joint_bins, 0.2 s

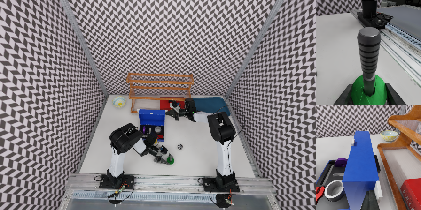R joints 19 125 77 17 -61 -28, 438 4 121, 10 96 -25, 99 -10 -1, 0. L joints -41 115 29 39 65 45, 132 -11 24, -37 -88 -30, -92 39 0, 47. Camera -139 46 908, 64 3 -77, 3 -100 -1

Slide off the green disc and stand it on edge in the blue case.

128 128 128 128 128 128 0 128 106 129 102 128 128 99
